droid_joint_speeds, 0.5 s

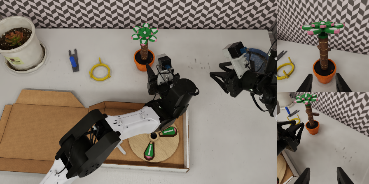R joints -8 88 61 -15 -43 -30, 417 -245 187, 62 61 -49, 69 -73 -2, 43. L joints -53 141 100 25 -73 -13, 473 -52 130, 93 35 -9, 35 -94 -4, 38. Camera -1 -5 851, 46 1 -89, 1 -100 0

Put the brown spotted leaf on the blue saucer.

[0.01, 0.02, 0.00, 0.01, -0.01, 0.00, 0.55, 0.01, 0.14, 0.15, 0.16, -0.04, 0.15, 0.59]
